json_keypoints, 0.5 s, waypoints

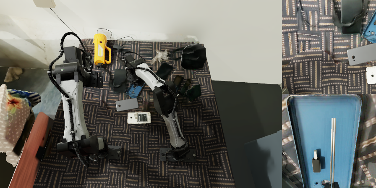R 420 36 80, 21 -4 -98, -45 -89 -6, 3. L 274 250 312, 46 -2 -89, 0 -100 2, 94. Camera -132 13 932, 49 0 -87, 4 -100 2
{"right": {"points": [395.7, 40.9, 197.1, 425.5, 46.3, 80.5, 415.3, 26.0, 79.1]}, "left": {"points": [218.4, 251.8, 418.5, 273.8, 192.8, 313.2, 274.3, 306.8, 311.2]}}

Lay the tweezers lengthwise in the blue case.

{"right": {"points": [401.6, 39.0, 167.0, 429.2, 42.6, 49.8, 420.3, 24.7, 48.9]}, "left": {"points": [218.3, 251.8, 418.6, 273.7, 192.7, 313.3, 274.3, 306.7, 311.4]}}
